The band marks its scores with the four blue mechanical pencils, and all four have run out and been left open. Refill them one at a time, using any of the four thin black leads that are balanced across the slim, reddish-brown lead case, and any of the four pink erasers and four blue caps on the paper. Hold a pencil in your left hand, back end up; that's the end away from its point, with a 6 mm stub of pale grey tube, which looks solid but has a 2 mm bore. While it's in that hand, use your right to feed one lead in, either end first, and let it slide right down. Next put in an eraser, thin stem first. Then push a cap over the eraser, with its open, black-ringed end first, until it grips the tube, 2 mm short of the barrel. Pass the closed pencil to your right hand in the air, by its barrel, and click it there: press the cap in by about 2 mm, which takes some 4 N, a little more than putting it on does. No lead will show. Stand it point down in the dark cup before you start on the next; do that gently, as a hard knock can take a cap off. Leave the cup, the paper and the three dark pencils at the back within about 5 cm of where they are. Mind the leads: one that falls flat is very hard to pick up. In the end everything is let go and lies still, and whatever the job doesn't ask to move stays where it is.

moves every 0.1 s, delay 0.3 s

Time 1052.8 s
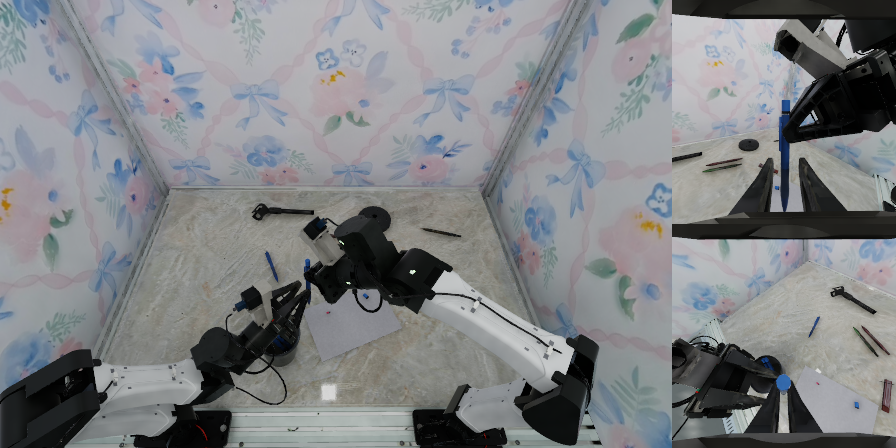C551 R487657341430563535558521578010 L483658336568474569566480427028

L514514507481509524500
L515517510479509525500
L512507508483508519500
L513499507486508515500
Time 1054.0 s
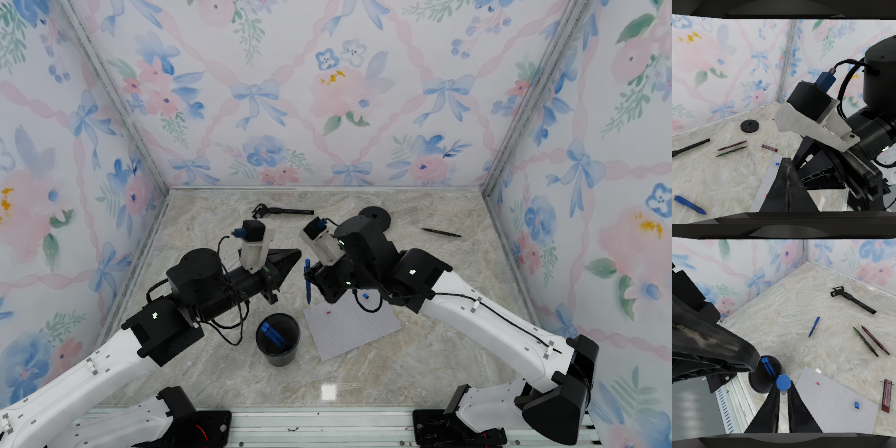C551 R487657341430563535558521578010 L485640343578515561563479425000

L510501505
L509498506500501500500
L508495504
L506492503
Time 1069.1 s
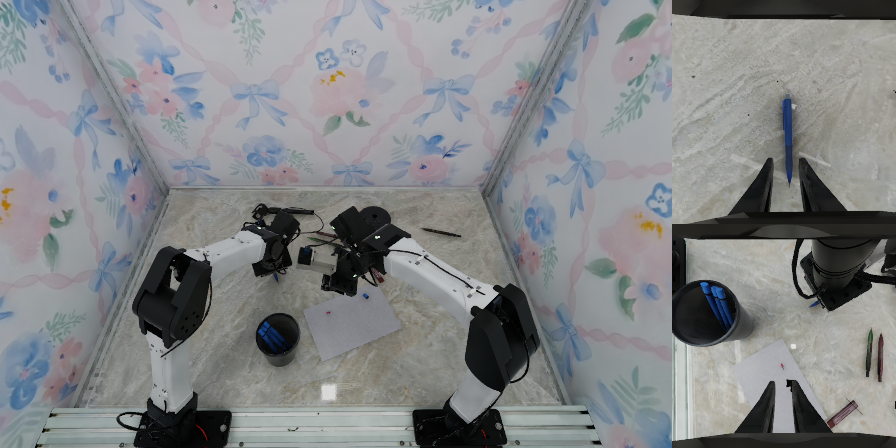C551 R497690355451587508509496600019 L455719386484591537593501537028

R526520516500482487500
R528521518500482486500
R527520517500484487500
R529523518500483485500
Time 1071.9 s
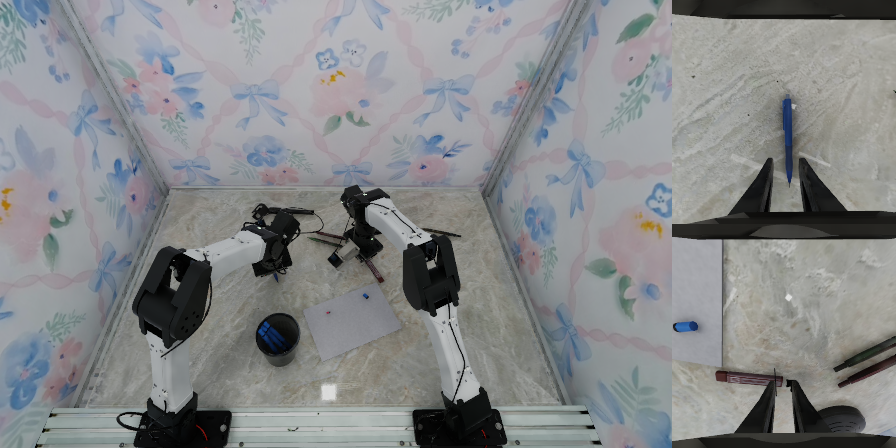C551 R521719392498600503439497579019 L455719386484591537593501537028

R506506492496500498500
R504505492496500498500
R503503495
R502502497
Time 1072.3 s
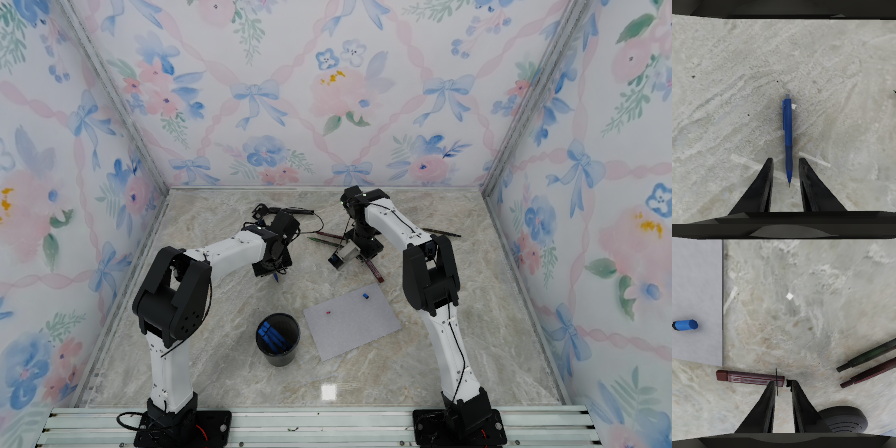C551 R522720391500600501439499579019 L455719386484591537593501537028

hold
hold
hold
hold
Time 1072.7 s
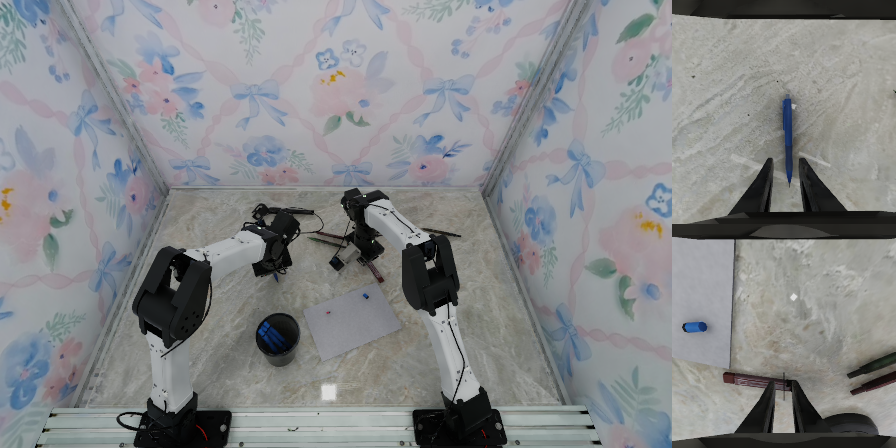C551 R523721389501600499439502579019 L455719386484591537593501537028

R499502500 L500504503
R498505499501499500500 L501508505500499500500
R498507499 L501512506500498500500
R497506500 L501516505
R495503504503498501500 L500520503499497501500
R496503505503498502500 L499523501498498502500
R497503505503499502500 L498524500498498502500
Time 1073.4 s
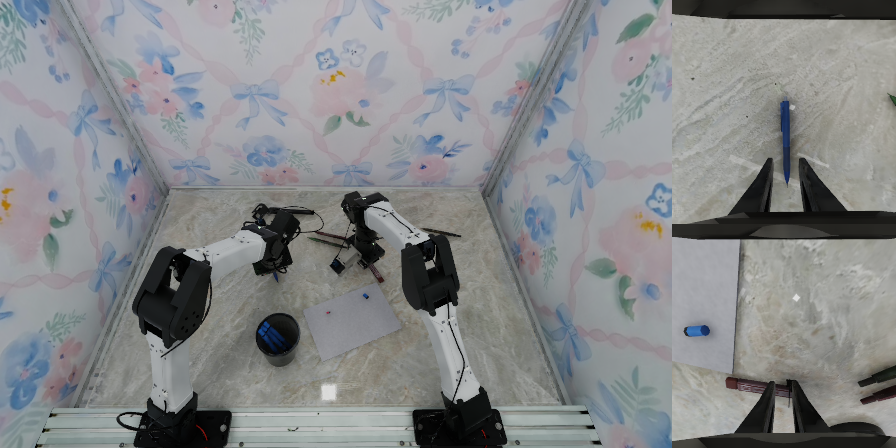C551 R523724388502600497439504579019 L456719387485591539593499538028

R497505505 L498524499498499502500
R497504505 L497524498498499502500
R497502506 L496523497497500503500
R497501505 L495522495496500503500
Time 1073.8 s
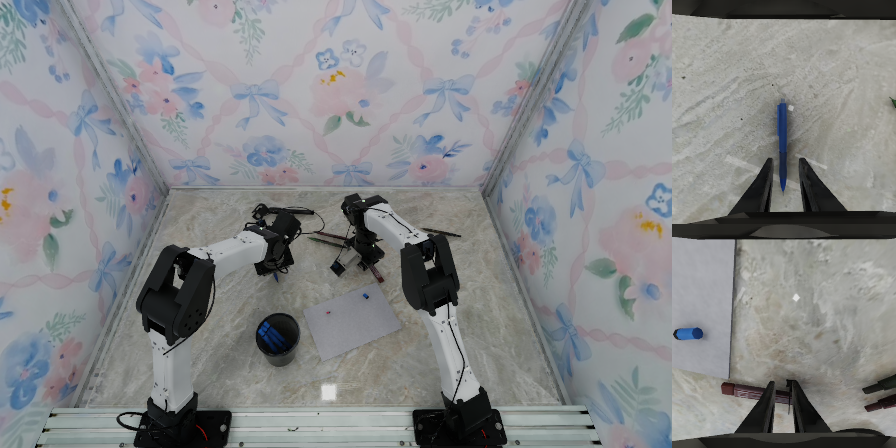C551 R523726388502600497438504578019 L456721388485591539592498539028

R497500504 L494522493496500503500
R497500504 L494521493496500503500
R498500503 L494521493496500503500
R498500503 L494520493496500504500
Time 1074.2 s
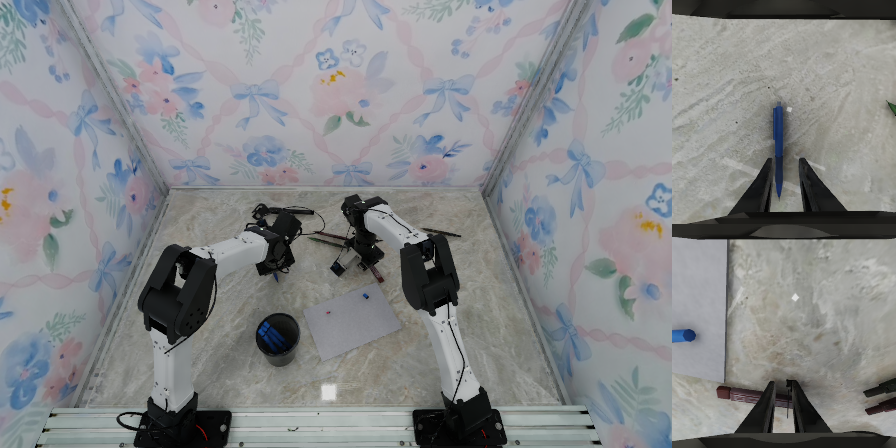C551 R523726388502600498438503578019 L457721389486590540592497539028

R498500503 L495517494496500503500
R498499502 L496511496497500503500
L497504499
hold
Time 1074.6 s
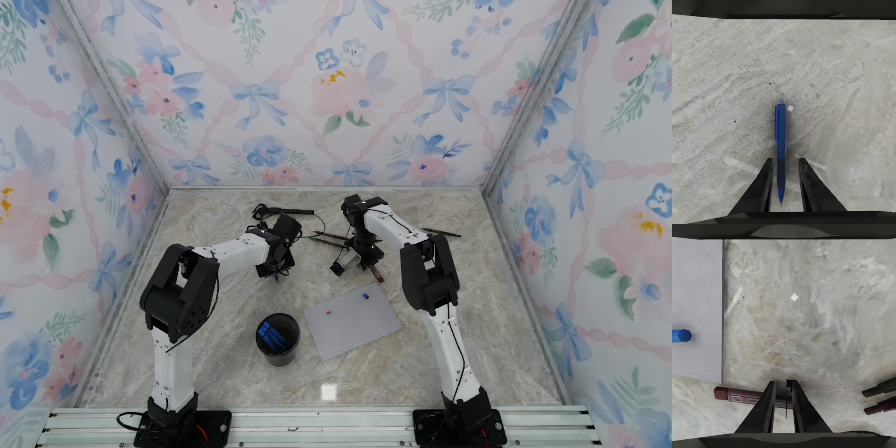C551 R523727389501600499438502578019 L456726387484591537592500539028

hold
hold
hold
hold
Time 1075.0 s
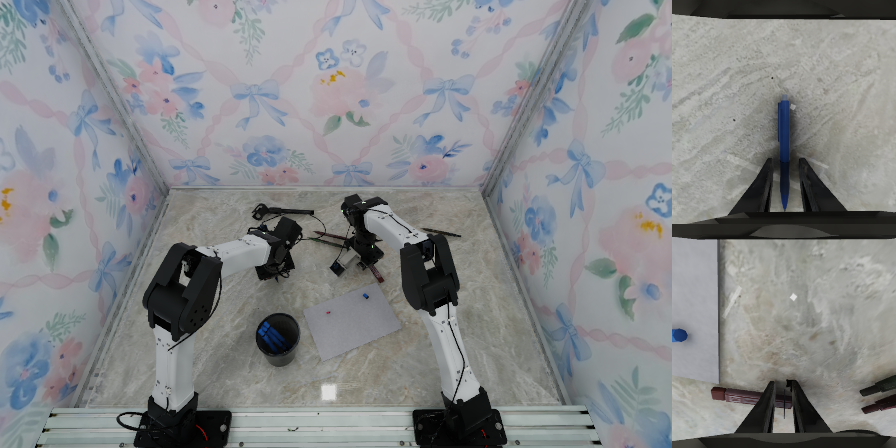C551 R523727389501600499438501578019 L456726387484591537592501539028

R499499500500500500481 L500501499500500500472
R500499500500500500481 L500501499500500500472
R500499500500500500495 L500501499499500500491
L499500498499500500492
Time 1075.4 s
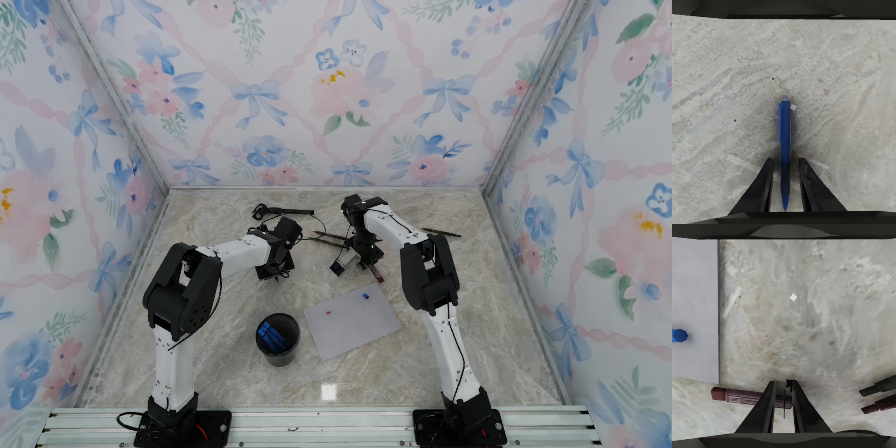C551 R523727389501600499438501578005 L456726388483591538592500539010

L499500498499500500492
L500500499500500500492
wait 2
R499491500 L500494499
R499483499 L500488499
R498472499 L500479499504503498492
R497465497 L501471499509505497492
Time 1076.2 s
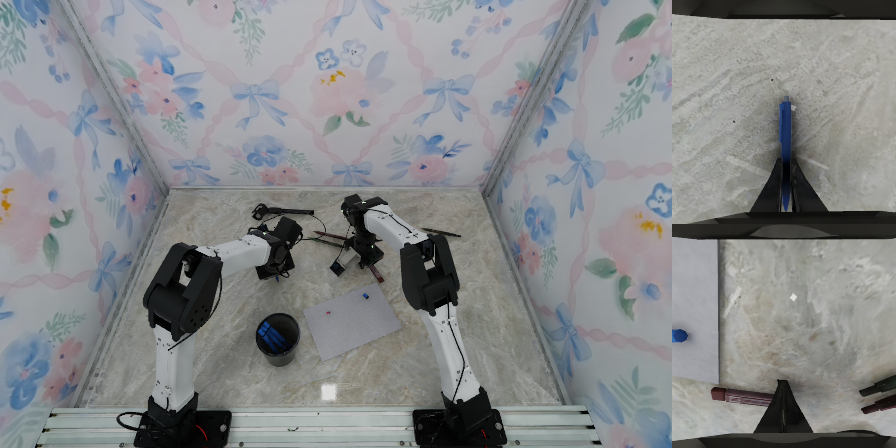C551 R523726389501600499438501578000 L456726388483591538592500539009

R500461495498503504500 L504459496515509494492
R503461492497506508500 L508447499522512491492
R504457488496511513500 L515440503527514488492
R505446488497515517500 L521438504529516487492
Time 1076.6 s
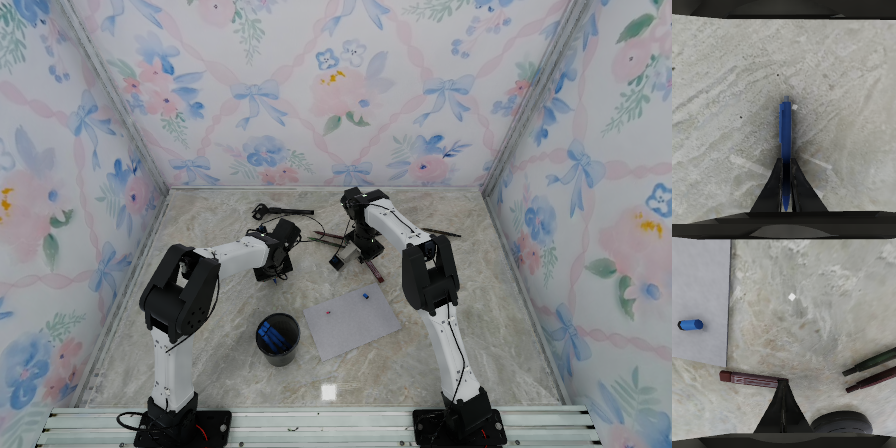C551 R522718391499600501438499578000 L454725384483591538593502536009

R500436487498517520500 L525440502530516486492
R495433484498517522500 L526442499529517486492
R490436481498517523500 L527442497529517486492
R487439480497517523500 L527441496530517486492
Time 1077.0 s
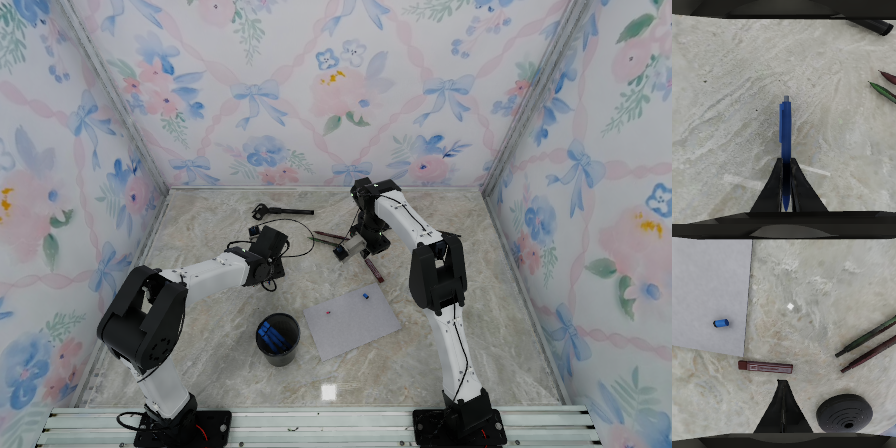C551 R524708389487599497447496585000 L454713379495582557597490523009

R485442478496517523500 L528440494531517486492
R484444477495518523500 L527440492531517486492
R483446476495518523500 L528439490531517485492
R483445477495518524500 L527437489531517485492
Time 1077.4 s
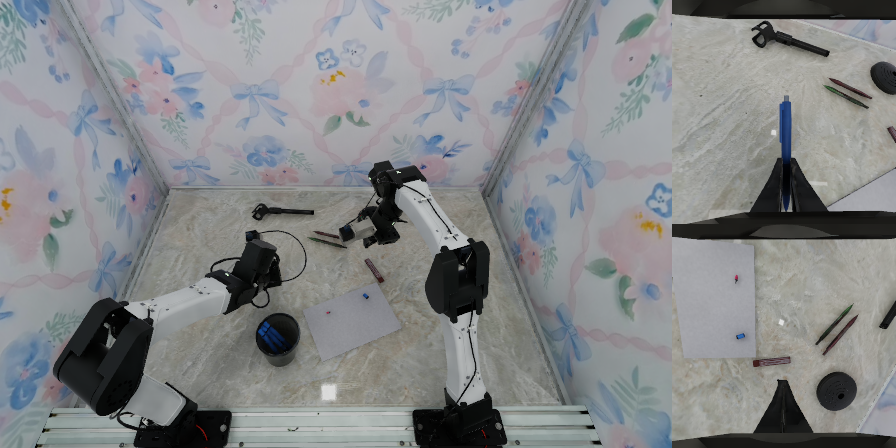C551 R522690385466594500463487592000 L457704374510569572598479506009

R481444479497518524500 L527436486531517485492
R480444481498518525500 L527436484531518485492
R478445482498518525500 L526436482532518484492
R476444483498518525500 L526436480532518484492
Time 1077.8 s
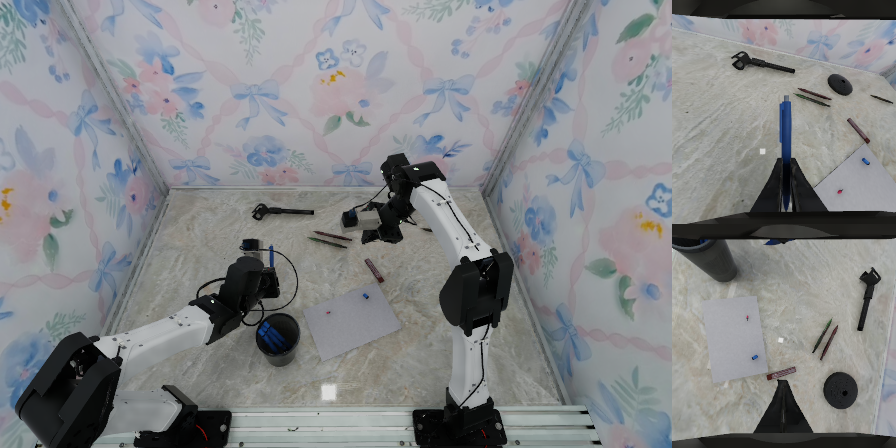C551 R518674376446584503484487598000 L463694367528549583595472484009

R474444484498518526500 L525435477532518484492
R473444484498518526500 L525432475532518484492
R470444483499517526500 L523431474533518484492
R467443483499517526500 L521431472533518484492
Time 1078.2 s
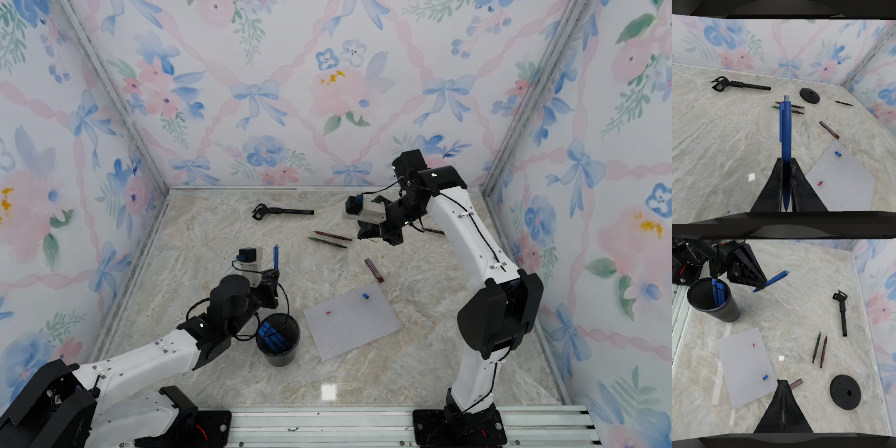C551 R514661370432572512506489599000 L467686360544528585588470464009

R467443484500517526500 L519432470533518484492
R467443486500518526500 L518431467533519484492
R467444488500518526500 L515432470530517485492
R468444492501519526500 L512435472528515485492
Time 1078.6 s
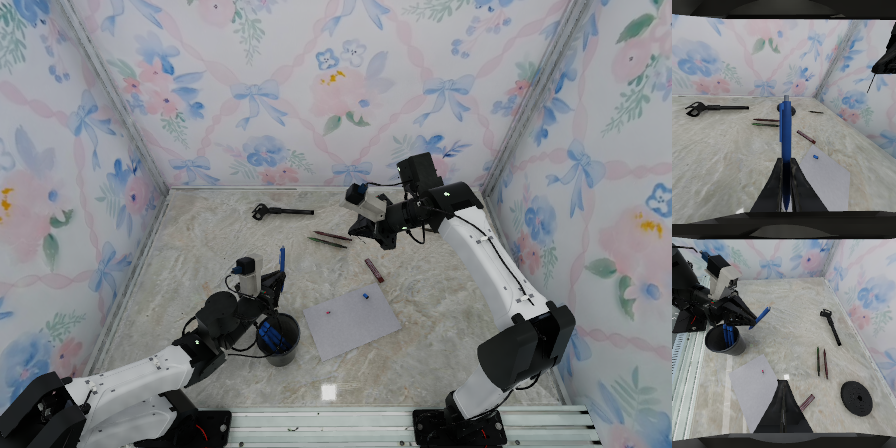C551 R507650364422559521522495597000 L472678355556509582581472448009

R478454499502516520500 L508444477523512487492
R477455500502517520500 L505456482518509490492
R475455500502518521500 L503465485513507492492
R478461498503515519500 L502471488511506493492
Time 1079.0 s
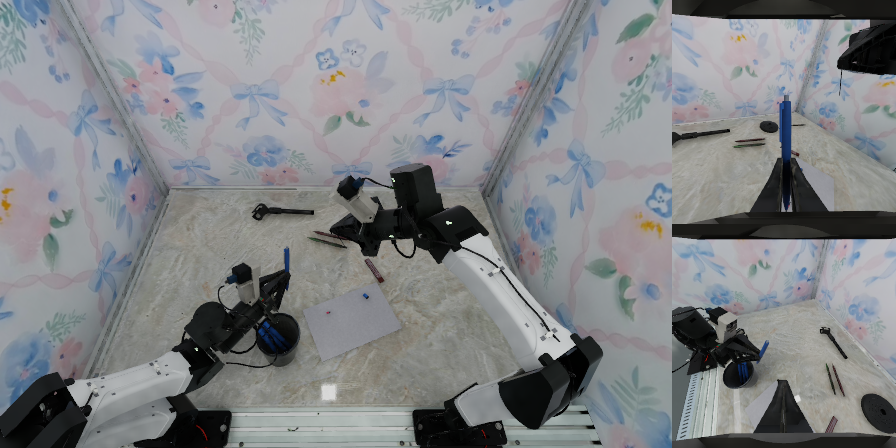C551 R497639357416545530535504594000 L475668350565489575572477435009

R478459500504515520500 L501474489509505494492
R478458503504517521500 L501475489509505494492
R482463502504514518500 L500478491508503495492
R482465503504513518500 L499482493506502496492
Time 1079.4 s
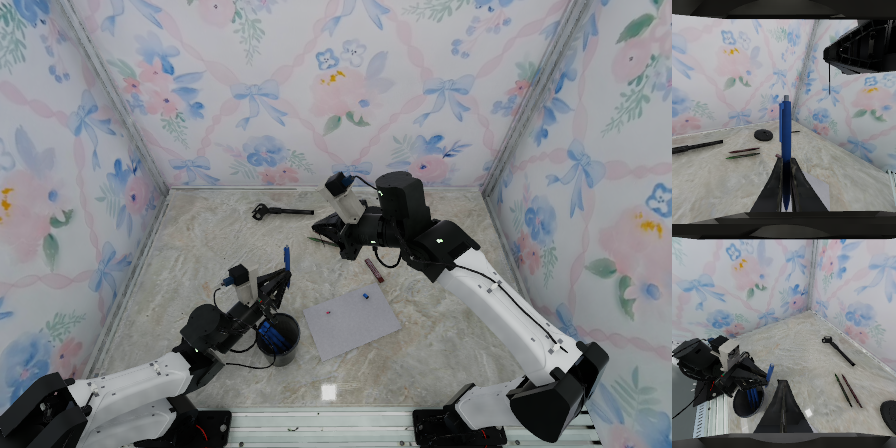C551 R490634355415536538545511589000 L476665348567485573569478431009

R485468507504513517500 L499489496504501497492
R487472507504511515500 L500495498
R486477507504510514500
R487482509504510514500 L501503501
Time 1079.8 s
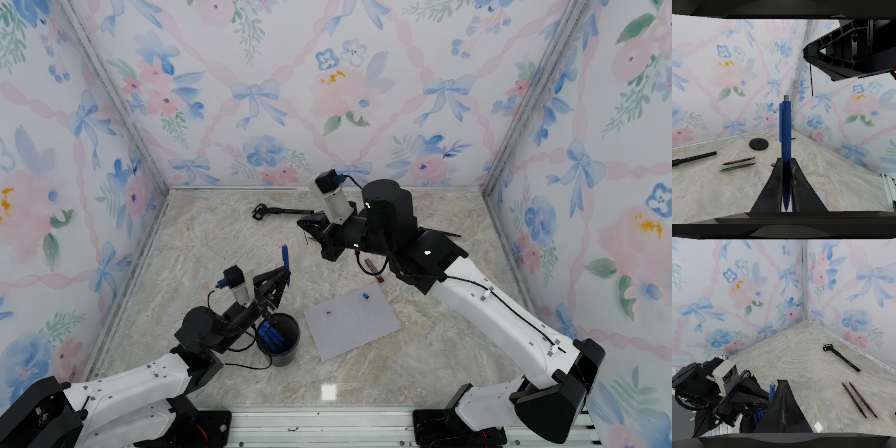C551 R483630354416528547552517584000 L476659346568477569566480428009

R489484508504508512500 L501505501
R491486505504506510500 L501505501
R493484503504505509500 L501504501
R493486500504504509500 L501503501
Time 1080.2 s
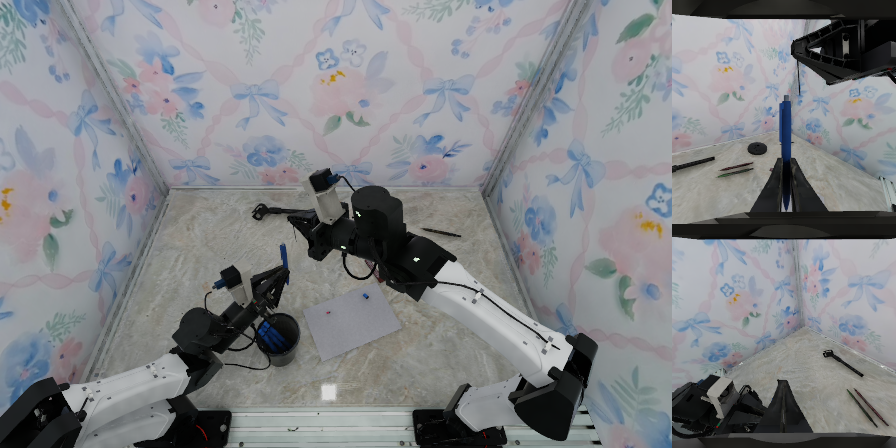C551 R478629355417523551556520581000 L476658346568475569566480428009

R494487500504503508500 L500502501
R495489500504503508500 L499501502
R495488500504503508500 L499500501
R495488499504502507500
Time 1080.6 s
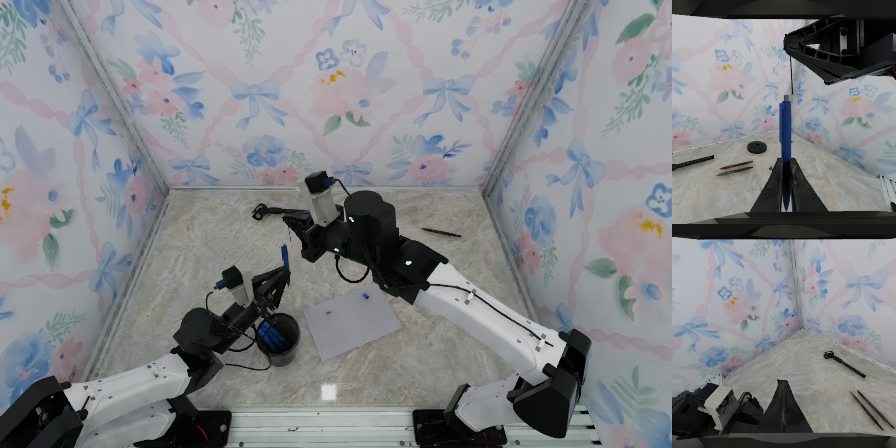C551 R477630355418521553557521580000 L476659346569476569566480427009

R495486499504502507500
R496484500504502508500
R497485500504502507500
R497485500504502507500
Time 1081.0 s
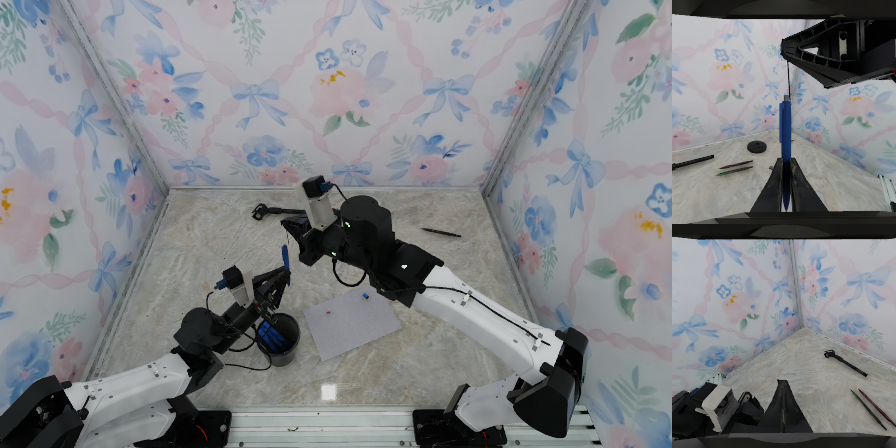C551 R476631355418521553557521579000 L476659346569476569566480427009

R498485500504502507500
R497485500504502507500
R498485500504502507500
R500486501503502506500
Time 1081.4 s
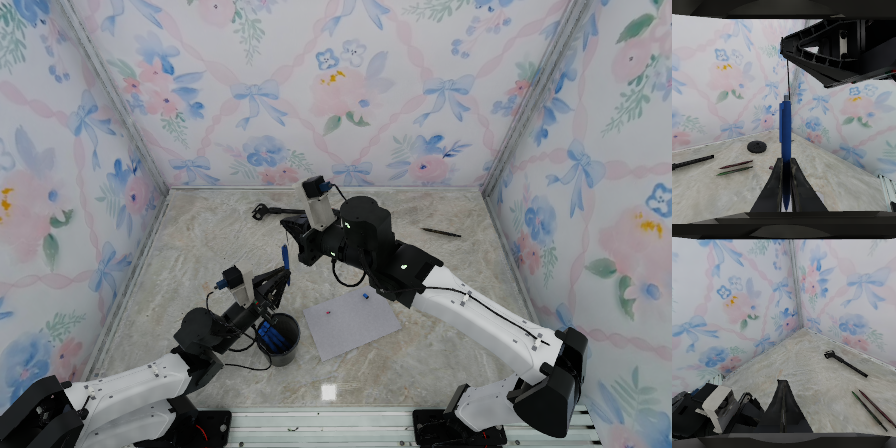C551 R476631355418521554557521579000 L476659346569476569566480427009

R500488501503501504500
R501492500
R501495499
R501497499
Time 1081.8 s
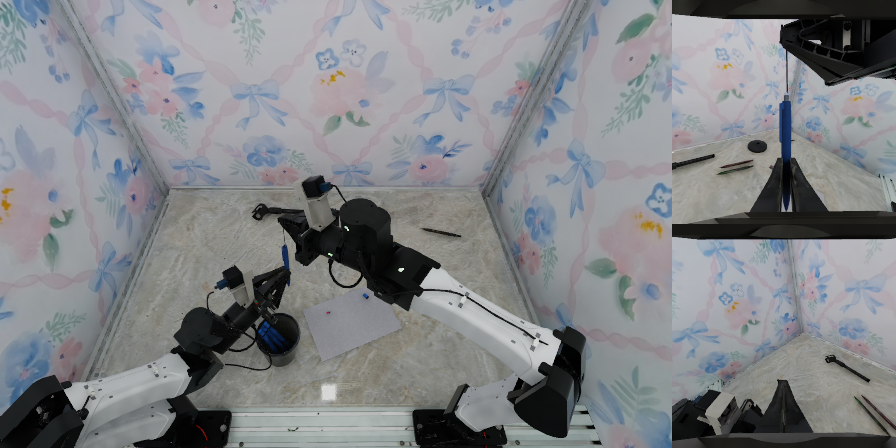C551 R475629355418515556558522579000 L476659346568476569566480428009

R501498499
R501499498
R501499499
R501499499
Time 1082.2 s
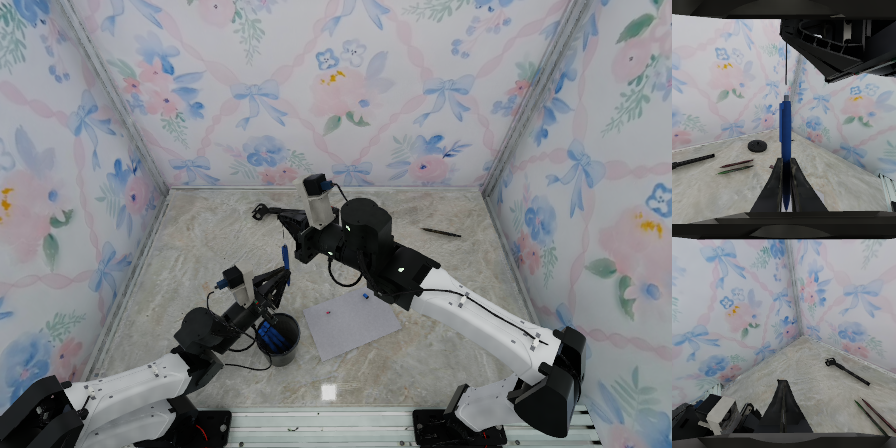C551 R475628355418514556558521579000 L476659346568476569566480428009

R501499498
R501499498
hold
hold
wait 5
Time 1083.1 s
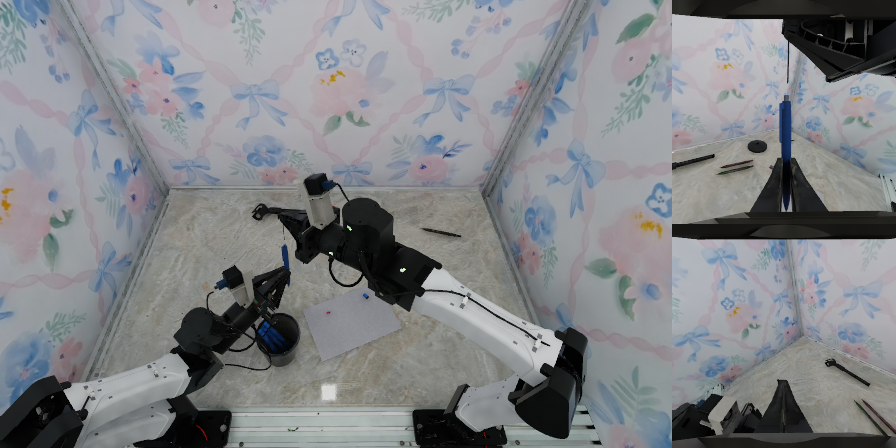C551 R475627355418514556558521579000 L476659346568476569566480428009

hold
hold
hold
R500501500500500500508 L500500500500500500508
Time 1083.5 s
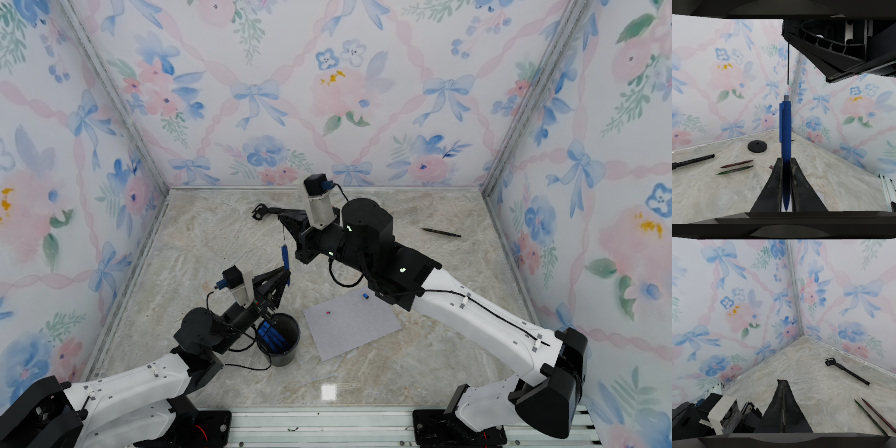C551 R475627355418514556558521579000 L476659346568476569566480428009

R500503500
R500505500499500499500
R500507500
R500508500
R500509500498500498500
R500510501
R500510501
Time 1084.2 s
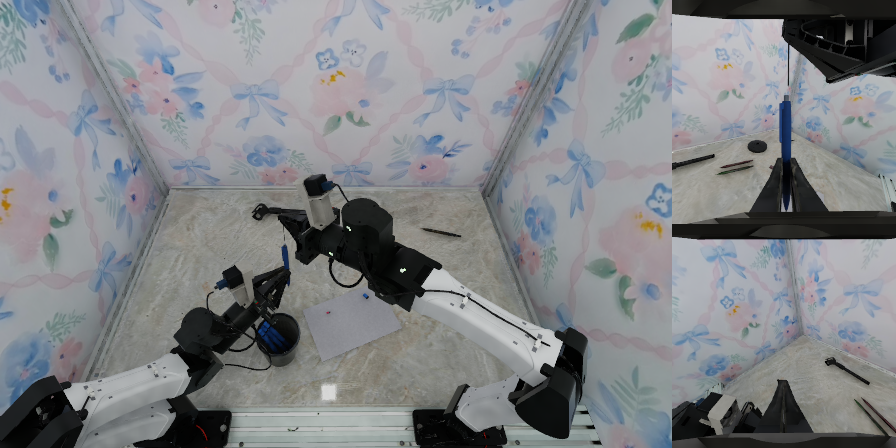C551 R475628355418515556558521579000 L476659346568476569566480428009

R500509501
R500507501
R500503501
R500503501
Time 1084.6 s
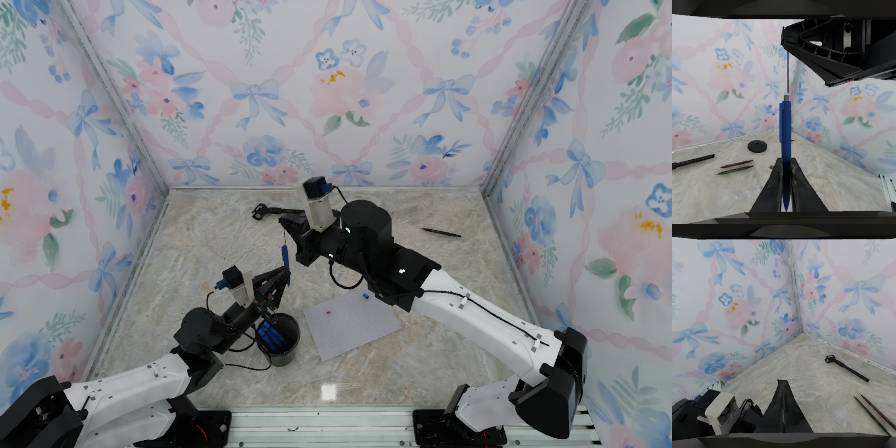C551 R475630355419517556558522578000 L476659346568476569566480428009

R500503501
R500503501
R500502501
R500502501
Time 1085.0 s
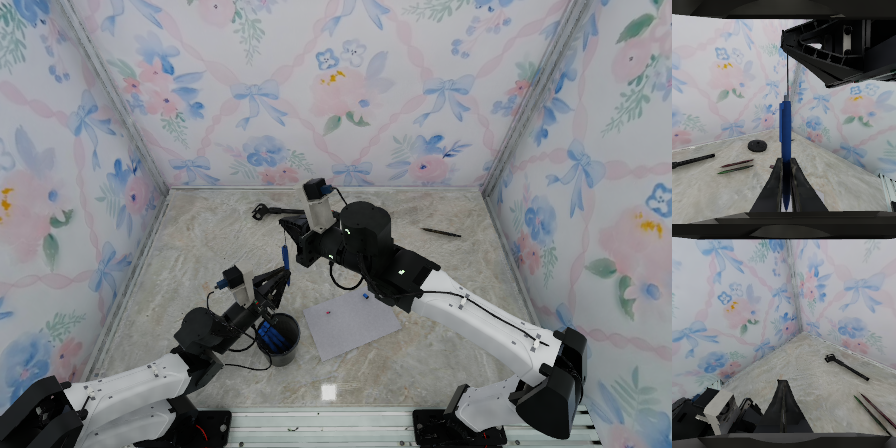C551 R475630355419516556558522579000 L476660346568477569566480428009

R500502501
R500502501
R500502501
R500502501
R500502501
R500499501
R500496501
R500493501500500501500
R500491501
R500488501501500502500
R500485500
R500486500
R500486501
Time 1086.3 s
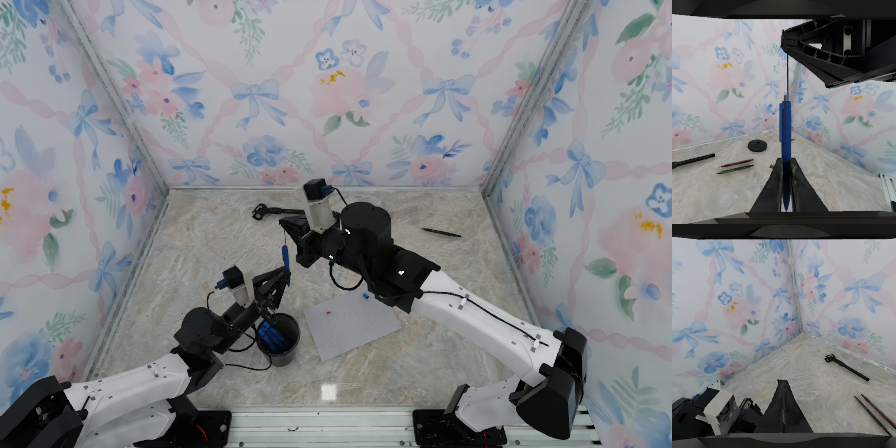C551 R475630355419516556558522579000 L476659346568477569566480428009

R500488501
R500488501502500502500
R500488501502500502500
R500488501502500502500
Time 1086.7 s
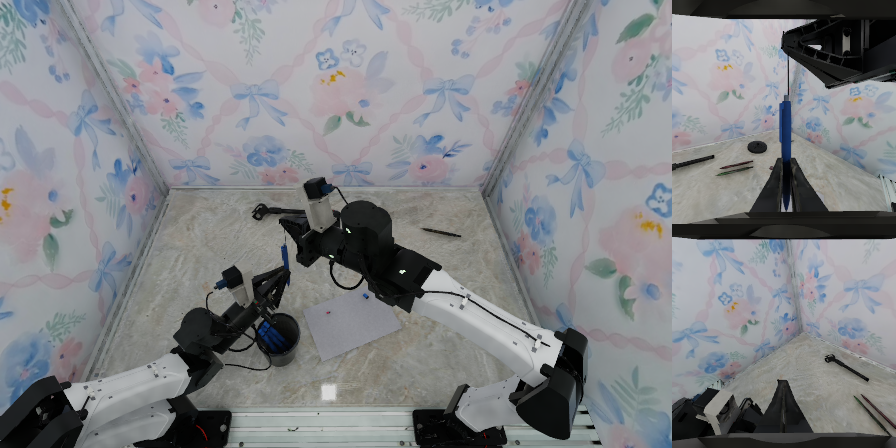C551 R476630354419517556558522579000 L476659346568476569566480428009

R499489501
R499494501
hold
R499502501
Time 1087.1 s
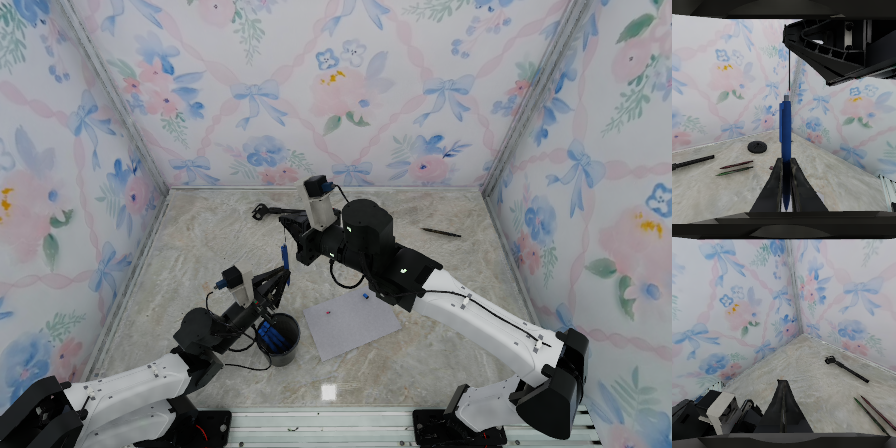C551 R476627354418514556558521579000 L476659346568476569566480428009

R498503500
R499502500
hold
hold
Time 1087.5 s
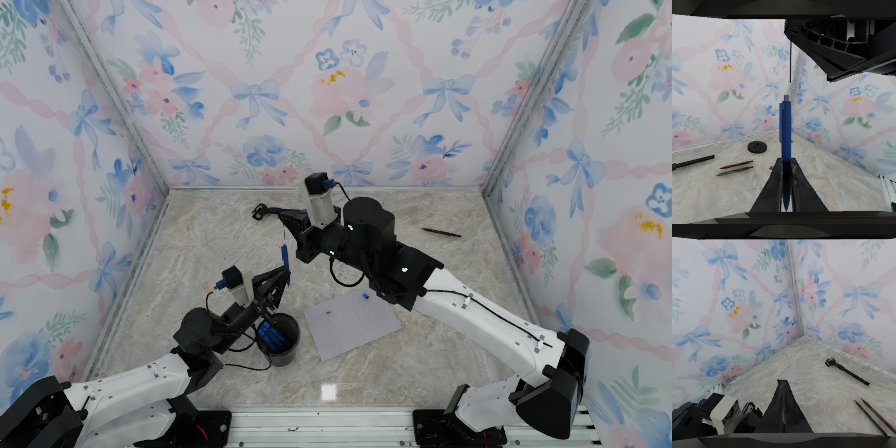C551 R475626355418514556558521579000 L476659346568476569566480428009

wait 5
R500501500
R499502500
R499502501
R499503501
R499504501
R499504501499500499500
R499504501
R499504501
R499503500
R500503500
R500502500
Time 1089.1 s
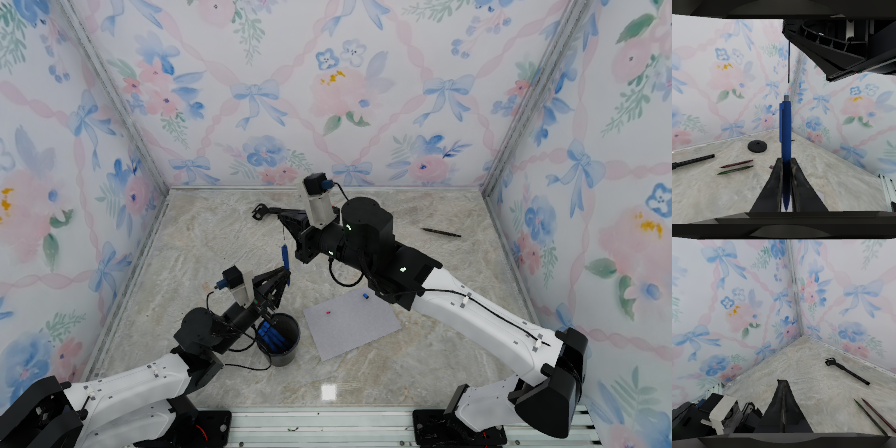C551 R475627355418515556558521579000 L476659346568476569566480428009

R500502500
R500502500
R500502500
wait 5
R500502500
R500503500
R500505501499500499500
R500507501
R500508500
R500509500499500498500
R500510499
R500510500499500498500
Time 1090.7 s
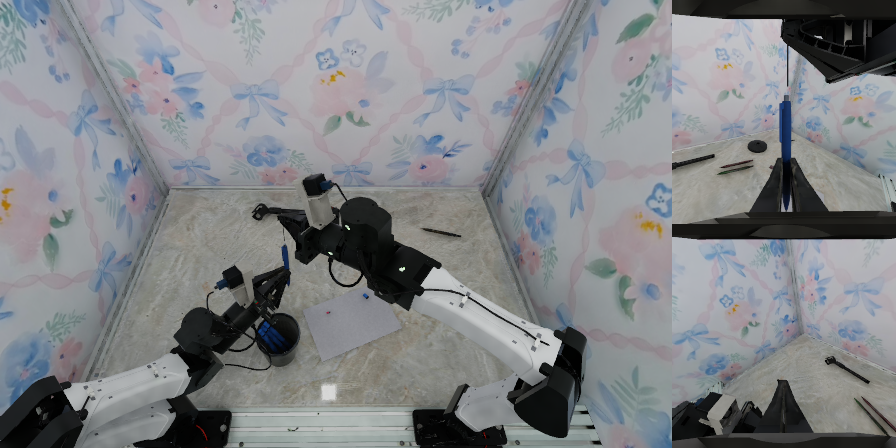C551 R475628355418516556558522579000 L476659346568476569566480428009

R500509500
R500506500
R500505500
R500505500
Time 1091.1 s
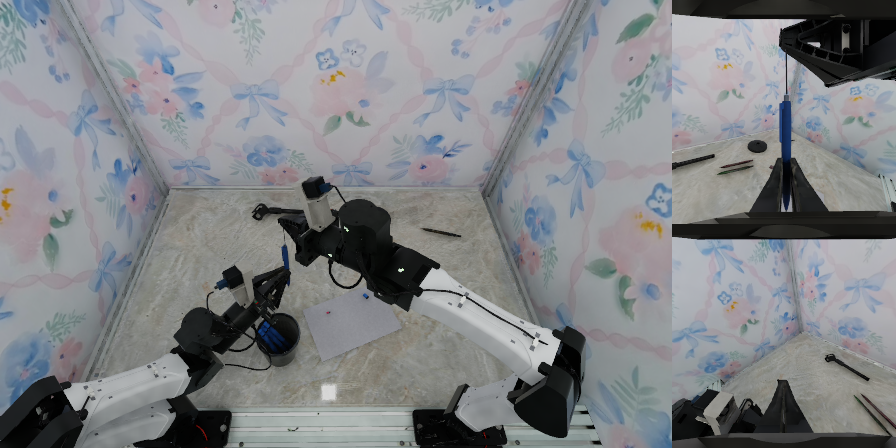C551 R475630355419518555558522578000 L476659346568476569566480428009

R500505500
R500505500
R501503500
R501502500
hold
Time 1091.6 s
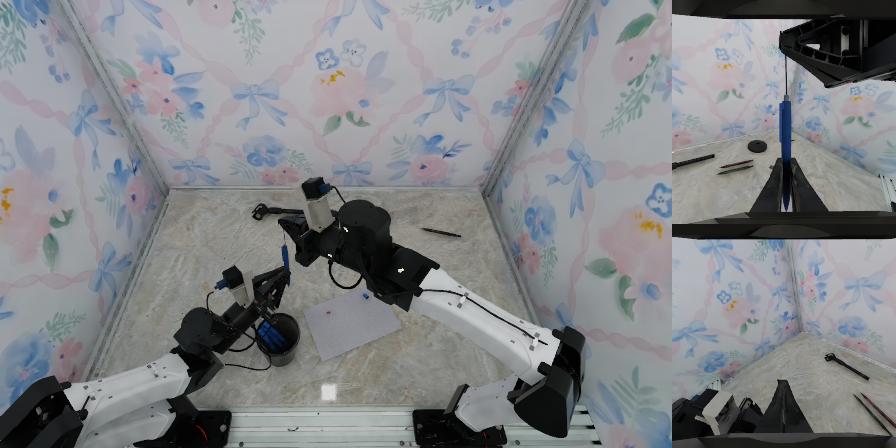C551 R475631355419518555558522578000 L476659346568477569566480428009

hold
L500498500
L500498500
L500498500
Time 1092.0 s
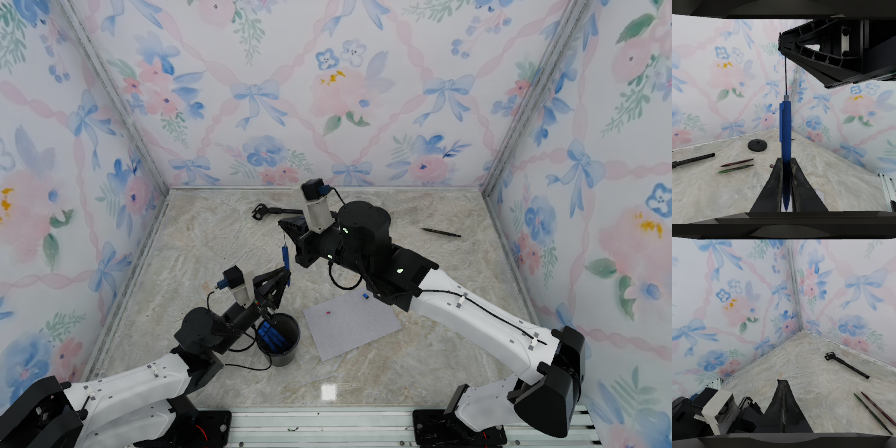C551 R475632355419519555558522578000 L476660346569477569566480428009

R500498500 L500498500
R500498500 L500498500
R500498500 L500498500
R501498500 L500498500
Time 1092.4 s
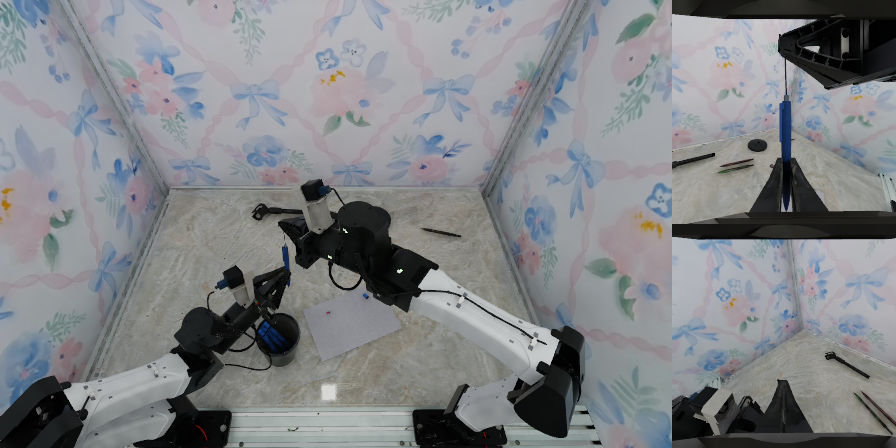C551 R475632355419519555558522579000 L476660346568477569566480428009

R500500500 L500498500
R500502499
R500505498
R501508498
R501506497 L500498499
R502503497 L500498499
R502500498 L500498499
R502499498 L500498499
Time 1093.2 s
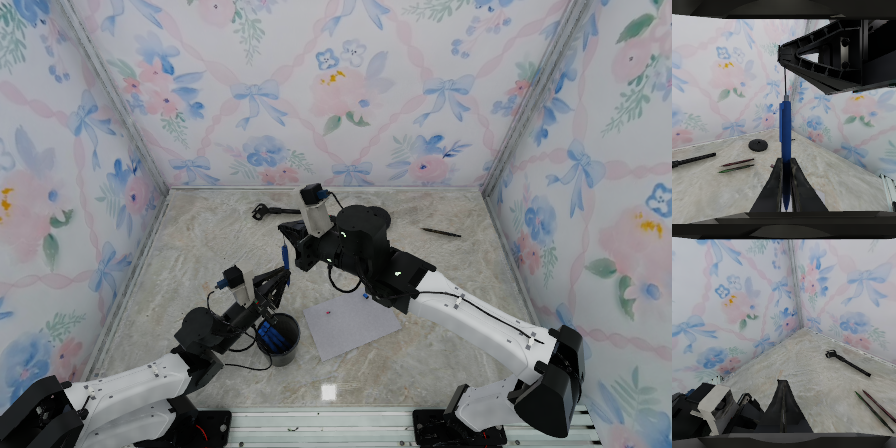C551 R474635354418520554558522579000 L476660346568477570567480428009

R502498499500501501518 L500498499
R502498499500501501518
R502497499500501501510
R502496499 L501504500
